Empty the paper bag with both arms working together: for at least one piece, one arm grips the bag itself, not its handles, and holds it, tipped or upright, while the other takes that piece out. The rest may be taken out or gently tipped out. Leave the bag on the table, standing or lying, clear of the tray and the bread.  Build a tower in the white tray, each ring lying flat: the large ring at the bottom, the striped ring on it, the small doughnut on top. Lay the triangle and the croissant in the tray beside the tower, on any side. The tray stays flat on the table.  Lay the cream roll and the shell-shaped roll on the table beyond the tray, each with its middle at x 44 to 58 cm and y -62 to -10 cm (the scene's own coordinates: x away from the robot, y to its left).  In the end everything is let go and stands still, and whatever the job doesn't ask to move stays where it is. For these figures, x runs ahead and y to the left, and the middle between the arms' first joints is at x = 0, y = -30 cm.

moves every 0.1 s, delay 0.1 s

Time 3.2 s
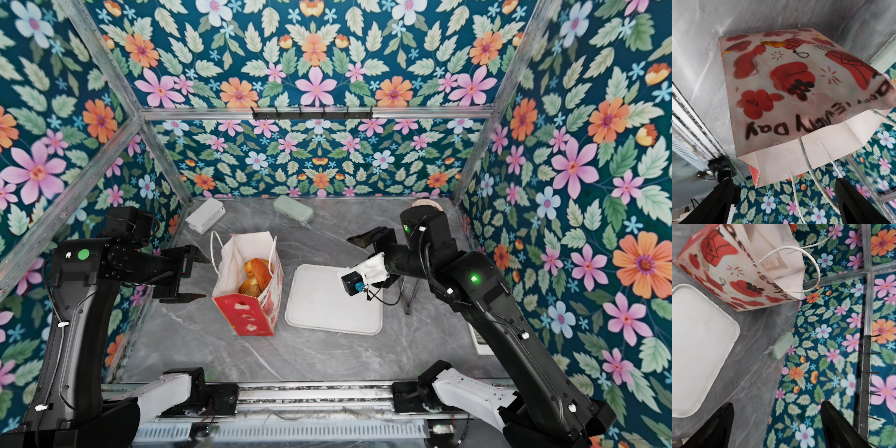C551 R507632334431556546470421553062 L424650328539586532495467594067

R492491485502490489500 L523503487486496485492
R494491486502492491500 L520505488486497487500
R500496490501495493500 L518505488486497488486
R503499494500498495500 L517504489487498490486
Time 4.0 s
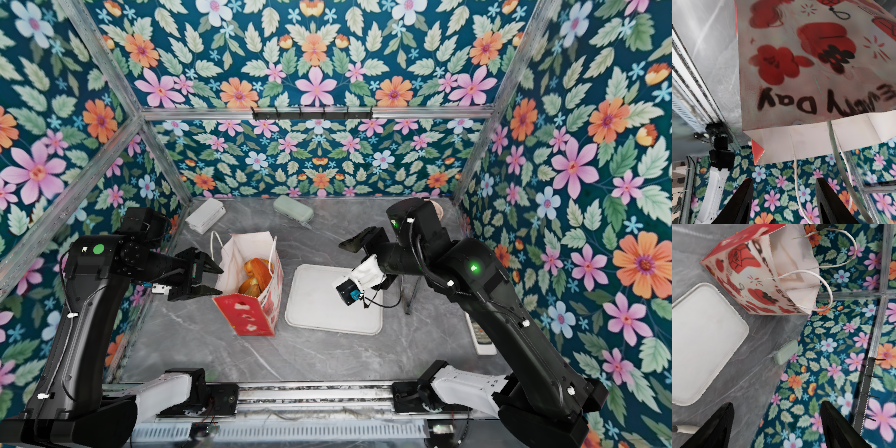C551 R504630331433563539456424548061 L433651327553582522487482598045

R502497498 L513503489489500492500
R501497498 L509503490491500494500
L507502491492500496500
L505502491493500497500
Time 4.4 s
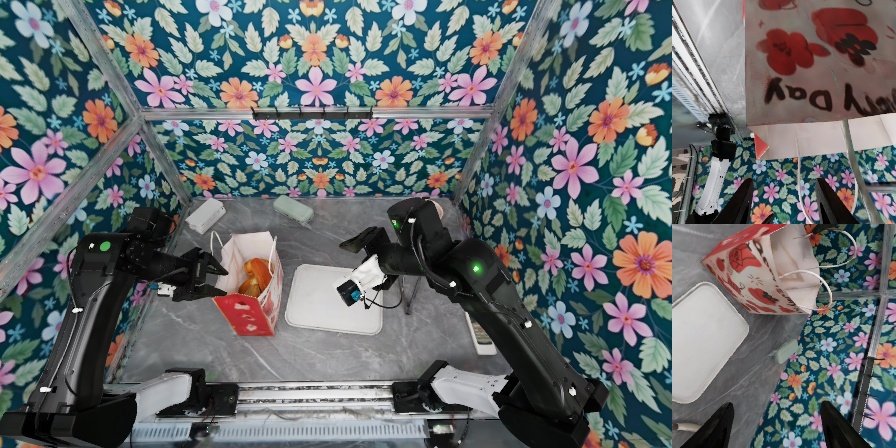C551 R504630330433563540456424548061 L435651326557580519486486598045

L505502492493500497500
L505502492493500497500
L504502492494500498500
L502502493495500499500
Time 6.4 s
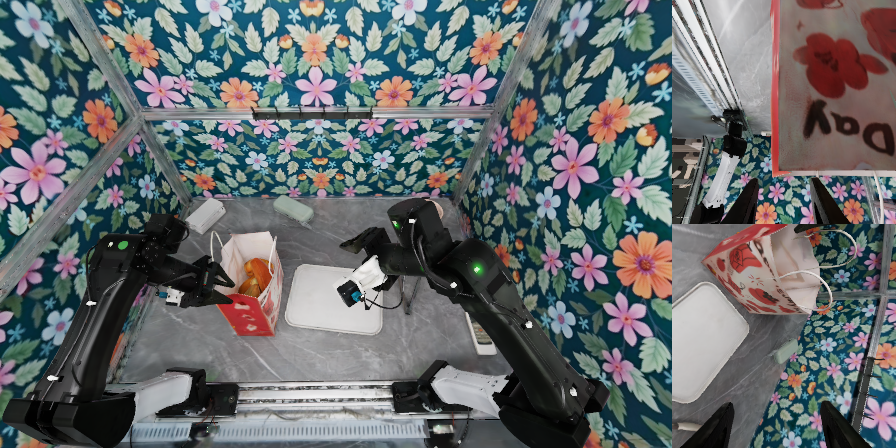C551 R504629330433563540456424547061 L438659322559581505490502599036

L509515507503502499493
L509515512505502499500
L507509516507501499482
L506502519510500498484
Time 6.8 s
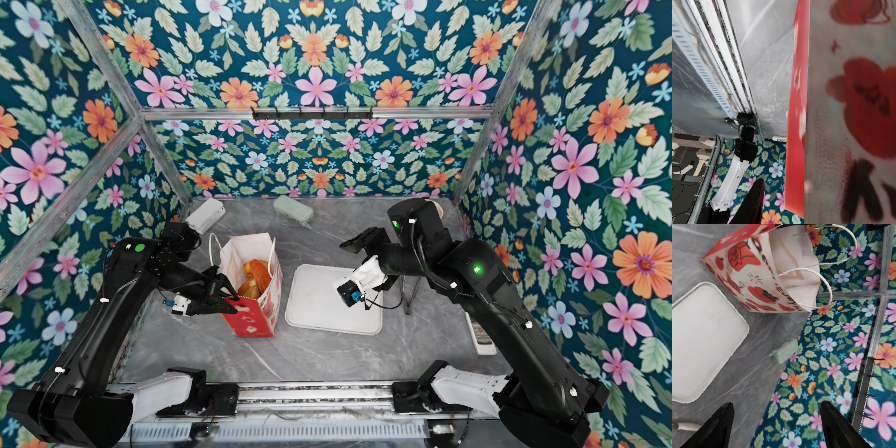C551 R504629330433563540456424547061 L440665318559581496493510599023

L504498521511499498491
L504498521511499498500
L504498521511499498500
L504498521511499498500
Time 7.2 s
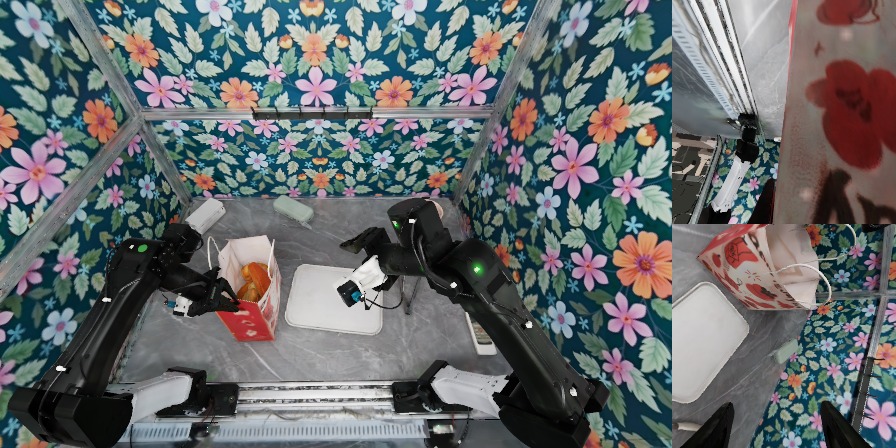C551 R504629330433563540456424547061 L440665318559581496493510599015

L504498521511500498495
L503497519511500498495
L503497517510500499500
L502498515509500499500
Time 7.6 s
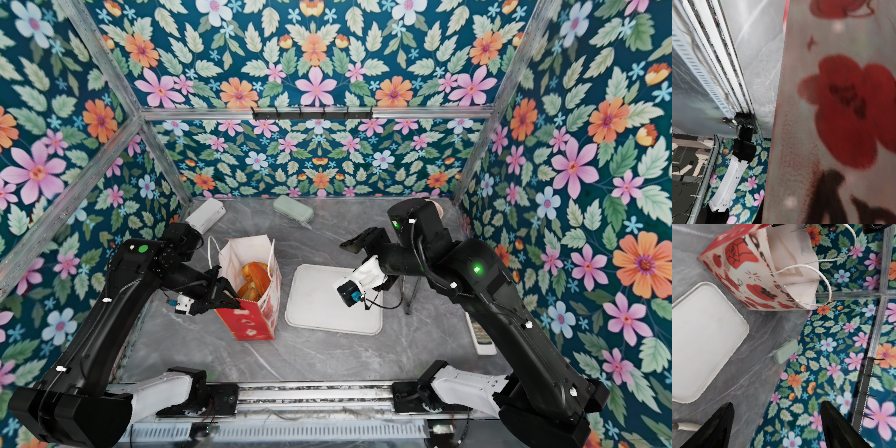C551 R504629330433563540456424547061 L440665320560580499492507599010

L502499513507500500500
L500500509505500500500
R496501502503502493500 L500500506
R493502502507504486500 L499500503
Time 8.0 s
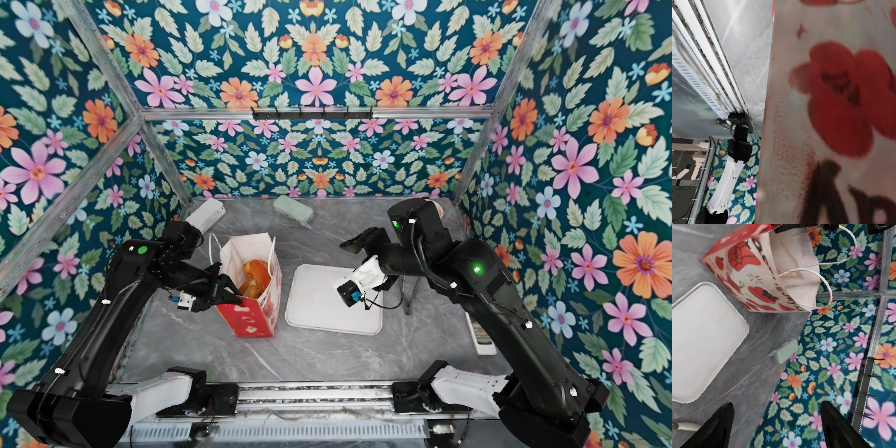C551 R504629330434563540456423547061 L441664323560580503493502600010

R492504504510506480500 L499500501500500501490
R497511509510510475500 L499501500500500501490
R502514513511513473500 L499487501502503503494
R504514513512514472500 L500473501504506505495
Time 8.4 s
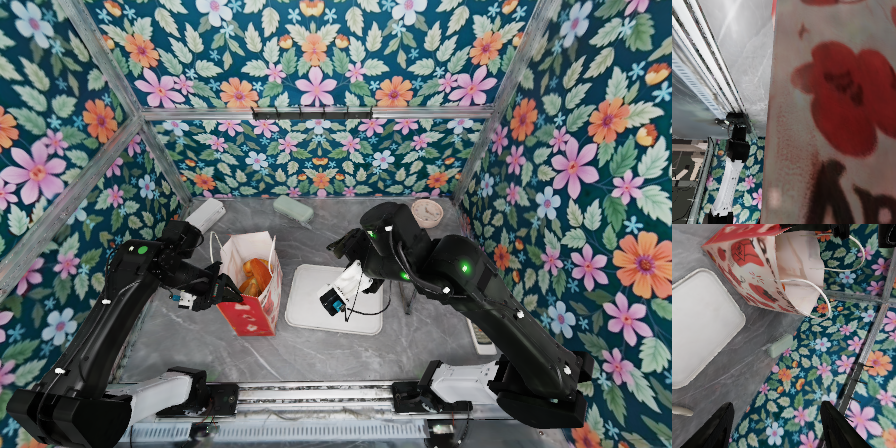C551 R497628328445568548443427538061 L441664323560580504492501600006

R505513513513514472500 L503466503507511508495
R507511513514514472500 L505465503511515509495
R510509512510512478500 L507477503513517510495
R514508510507510485500 L506487503512517511495
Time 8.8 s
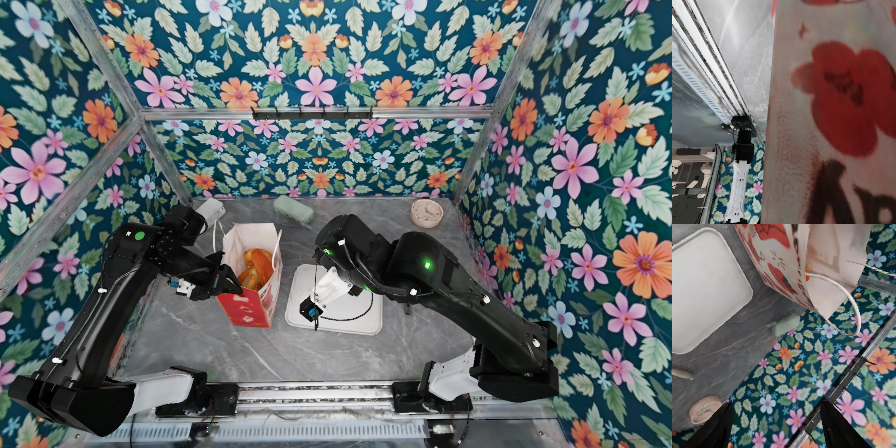C551 R493630330464572559431436534061 L443655325553585502504495600006

R516506508504507490500 L506495504513517512495
R514505505502505493500 L507496507514517512495
R511505503501503494500 L508497510516517512495
R509505502501502495500 L508496514517517511495
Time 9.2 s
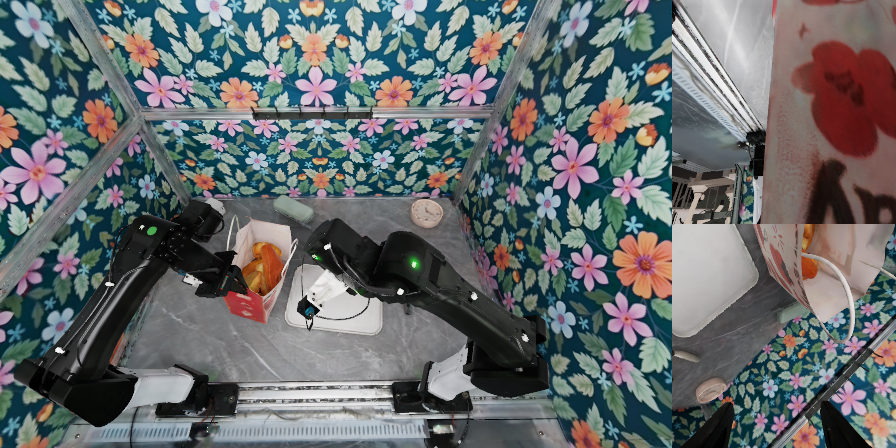C551 R495630331470572563430439536061 L446657324543590499522490597006

R507504502501502495500 L509497517518518511495
R505504501500501497500 L510498520519518511495
R503503500 L512499521520518510495
R500503500 L513499522521518510495
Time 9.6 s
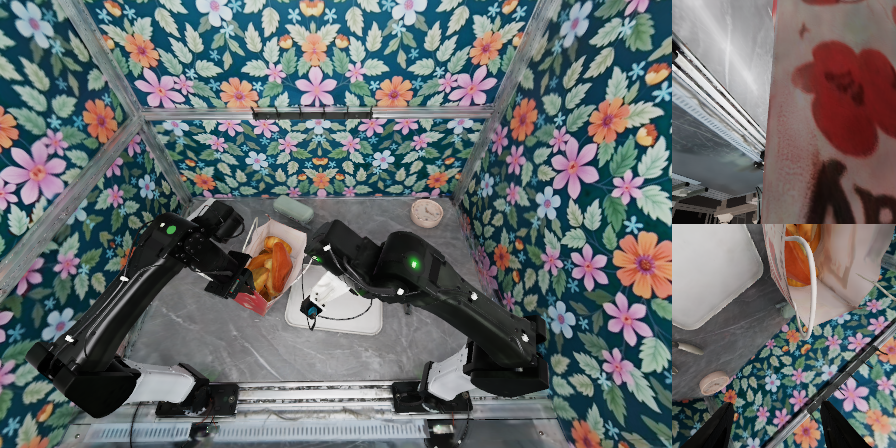C551 R497631332473572564428441537061 L450660325532595501540486590006

R500502500 L514499523521518510495
R499502500 L514501524521518510495
L515503525520517510495
R499502500 L515504526521517510495
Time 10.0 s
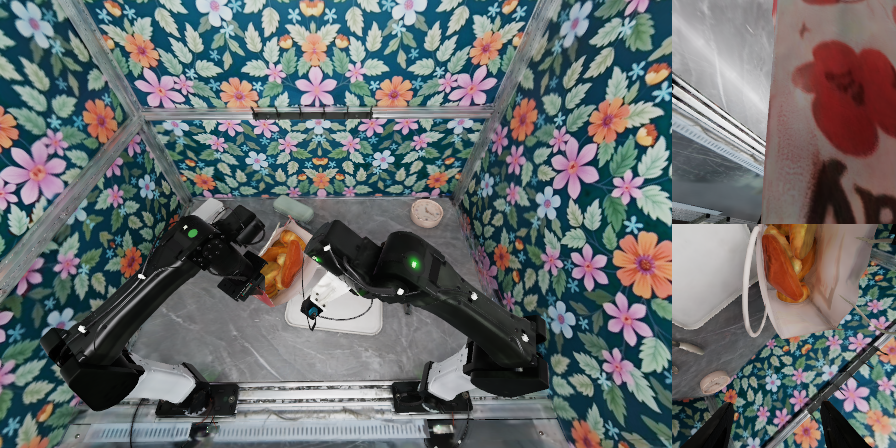C551 R497631332473572564428441537061 L454663327523597507558481579006

R495512510 L514505525520516510495
R492521518 L512505524519515509495
R489524522 L510504523517512508495
R488510516502498503500 L507500521514509506495
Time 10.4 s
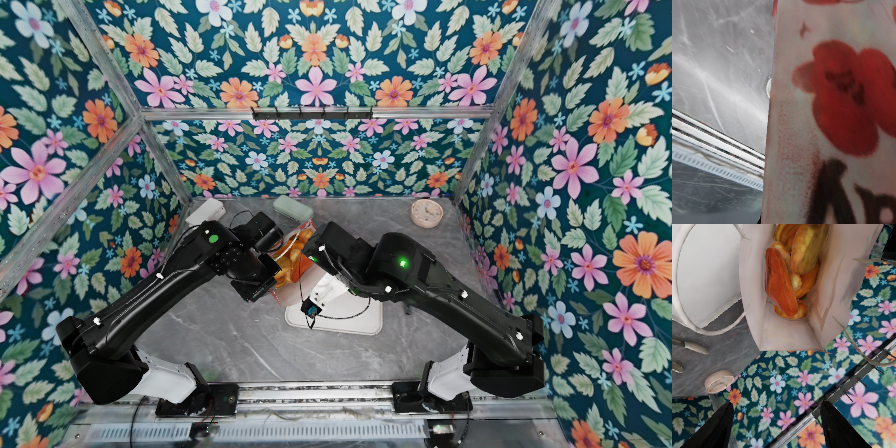C551 R497639336479575563426446540061 L458666330516598513571479567006

R486502513503496506500 L504496519512505504495
R486500512503496506500 L502494517510503502495
R489504513502497505500 L501492515510502501495
R489503511501497504500 L501492514509502500495
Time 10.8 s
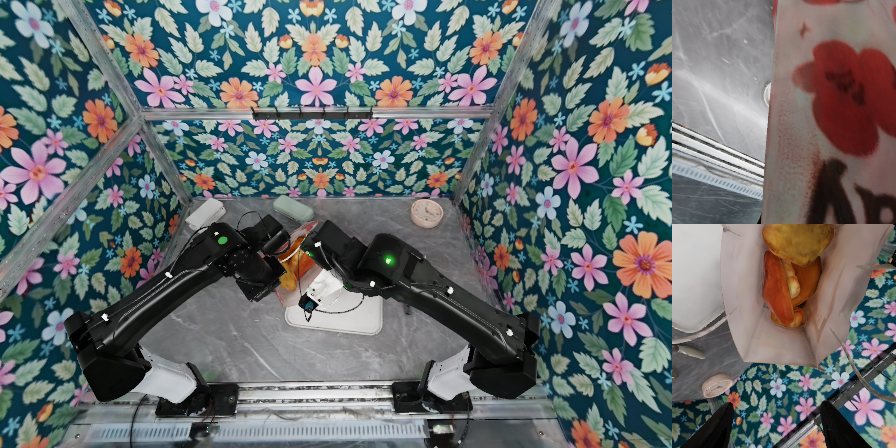C551 R495642339478574564427444539061 L459668331514598515574479564006

R489501509501497504500 L501492514509501500495
R490500508501497504500 L501492512508501500495
R490503508501497503500 L501493509506500500495
R491504508501497503500 L501494506504500499495
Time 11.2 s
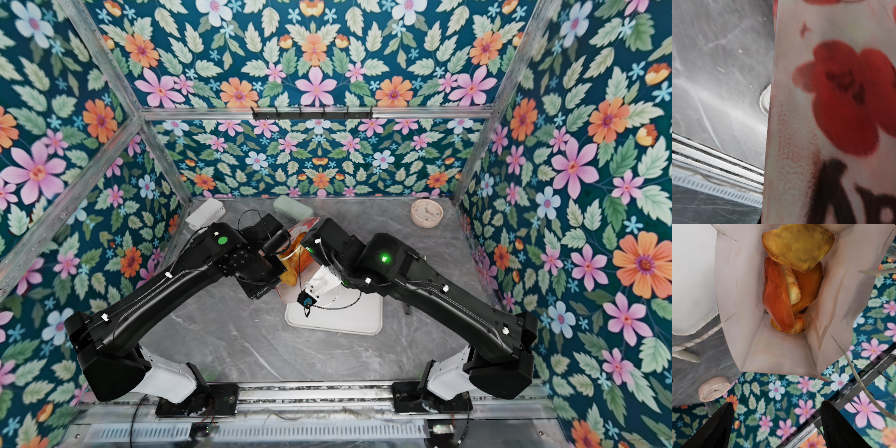C551 R494644342477573564427443539061 L459667334513597521575477562006

R491504508501497502500 L501494503
R491501506501497503500 L502495501
R492499504501497503500 L501495500
R493498503501498503500 L501496500
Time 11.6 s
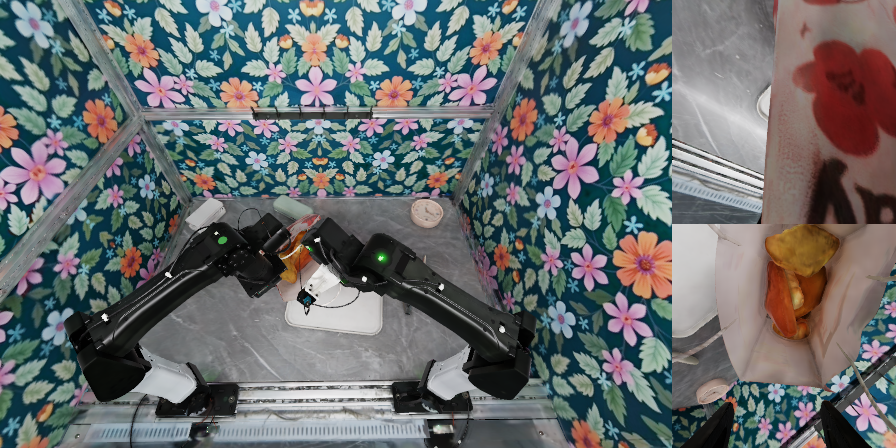C551 R493645343476573564427443538061 L459666335513597522575476562006

R494498502501498502500 L500497500
R494497502501498502500 L500498499
R495498502
R495498502
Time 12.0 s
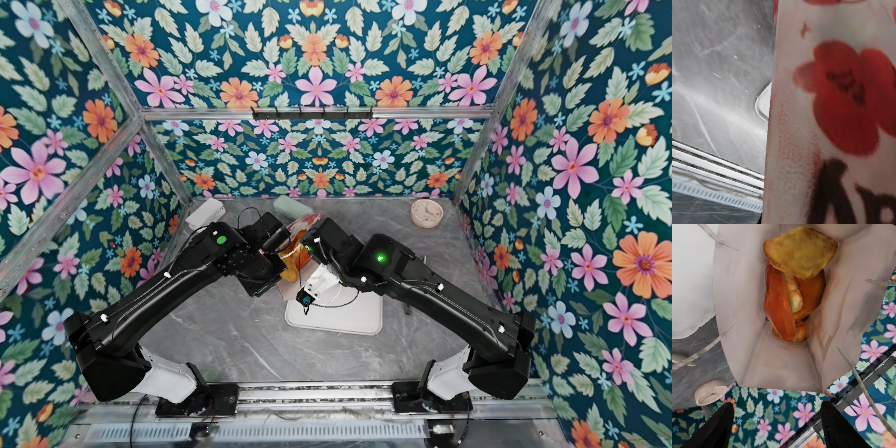C551 R493645343475573564428442537061 L459666335513596523575475562006

R497499501
R498500501
hold
hold
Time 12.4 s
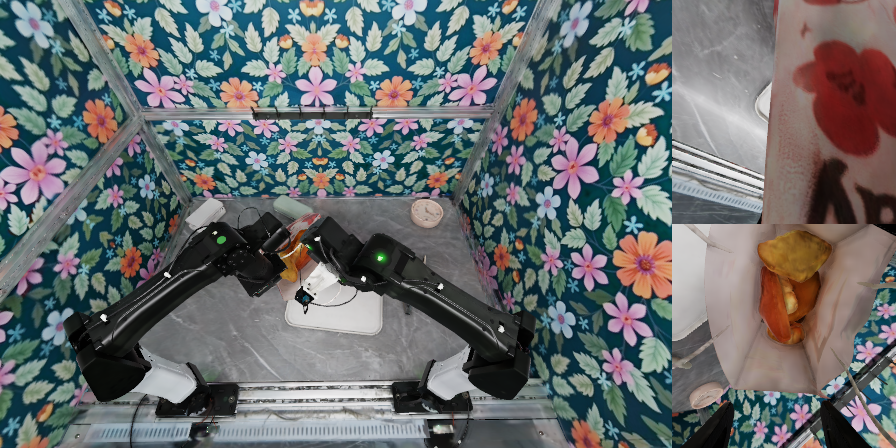C551 R492645344473572564428441536061 L459666335514596523575475562006

hold
hold
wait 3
R496511508499499501494
R491521517499498501494
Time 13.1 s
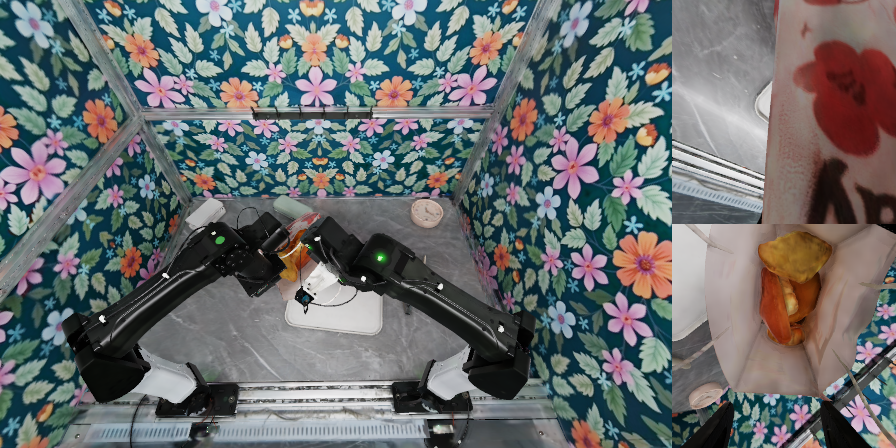C551 R492645344473572564428441536059 L459666335514596523575475562006

R487530524499497502495
R482529527500496503500
R478527529501496504500
R477525530502496504500
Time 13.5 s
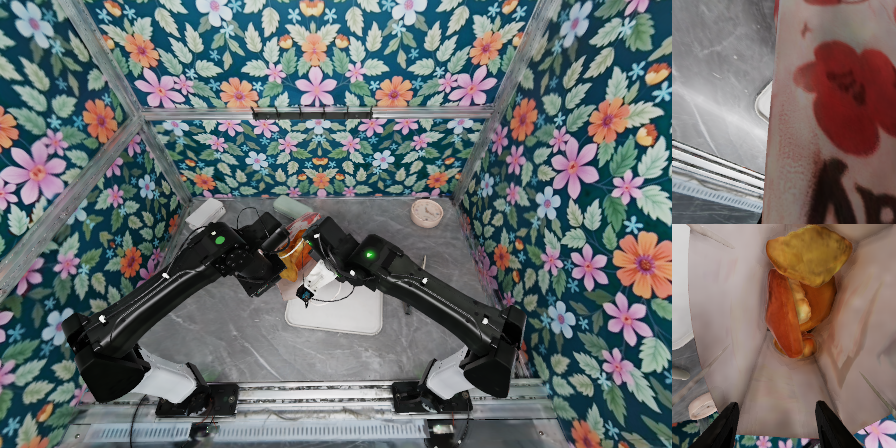C551 R490657352474574562427443538054 L459666335514596523575475562006

R478524531503497504500
R479524531504498503500
R481523531503499502500
R484524530502500501500
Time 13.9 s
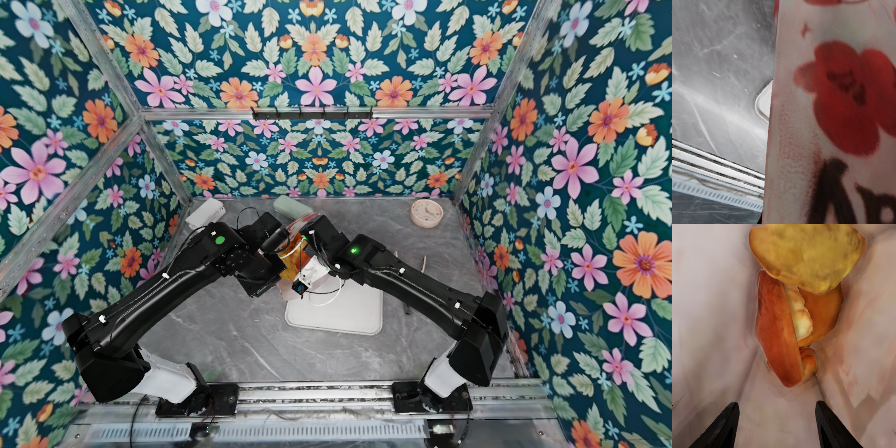C551 R484666361471572563427441535054 L459666335514596523575475562006

R489525526499502498500
R492523522498503496500
R494513514498502497500
R497507513498503498500
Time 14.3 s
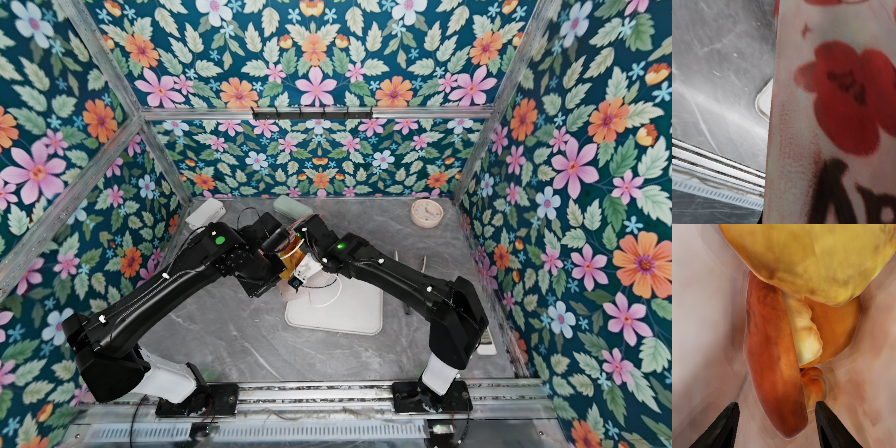C551 R481676368475575561426445538054 L459666334514596522575475561006

R499503513498504498500
R499504513498504497500
R499503509498504497500
R500503506498504497500
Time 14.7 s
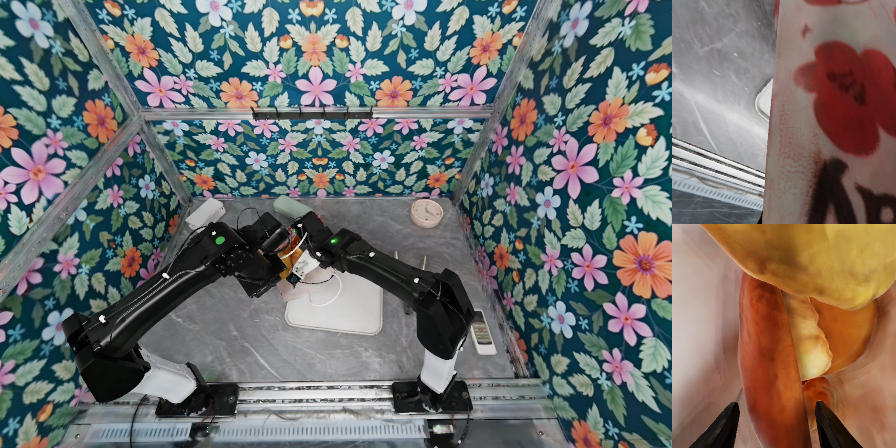C551 R480679371478577560425447540054 L459666334514596522574475562006

R501501506498504498500
R501501507498504498500
R502503508498504498500
R502504507498504497500
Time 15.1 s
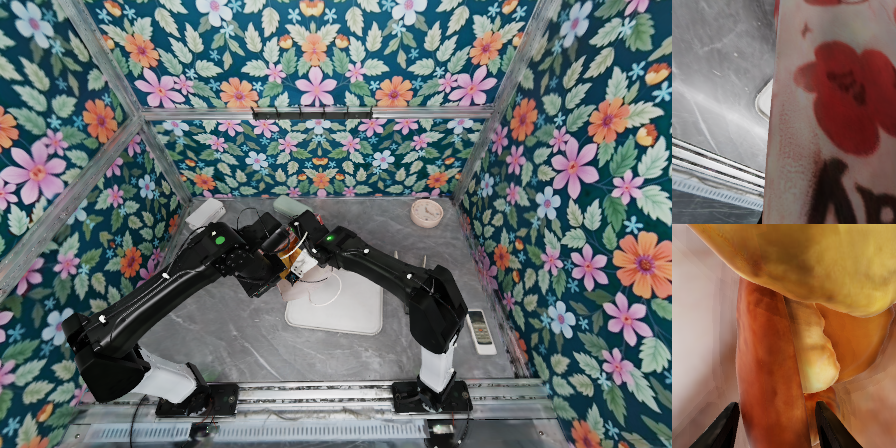C551 R480680373481579559425450543054 L459666334514596522574475562006

R501503507498504497500
R502502505498504498500
R504504503498504498500
R505504501498503497500 L502500499
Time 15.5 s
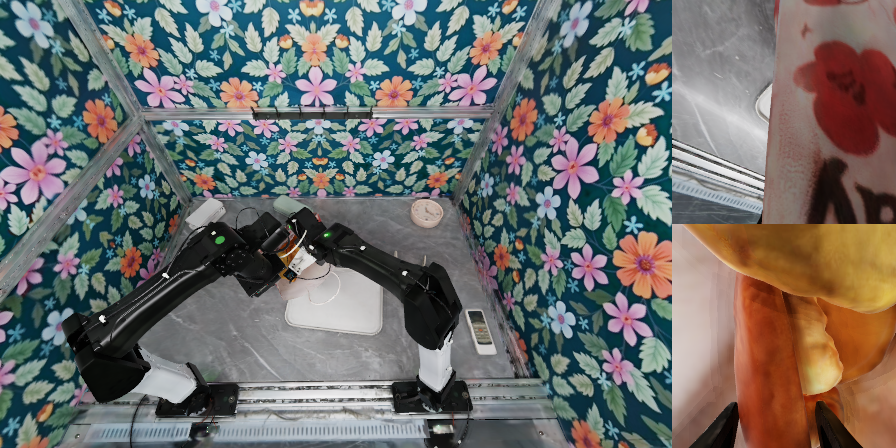C551 R479680374481579559425449543054 L459666335513596523574475563006

R505505501498503497500 L502501499
R506505501498503497500 L502500499
R505504501498503497500 L502500499
R505504501498503498500 L502500499
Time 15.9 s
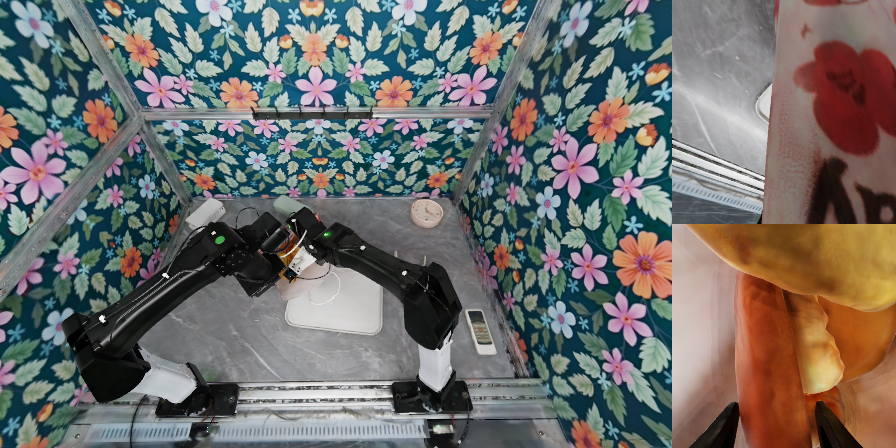C551 R479680375482579559425450544054 L459666335513596523574475563006

R504505500499502498500 L502500499
R503505500 L502500499
R503505499 L502500499
R502505499 L502500499
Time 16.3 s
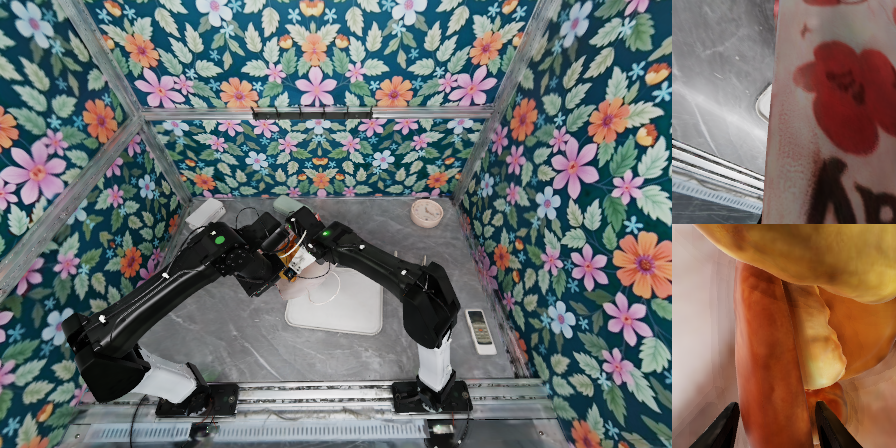C551 R480680375484579559426451545054 L459666335513596523574475563006

R501505499 L502500499
R501505499
R501505499
R501504499
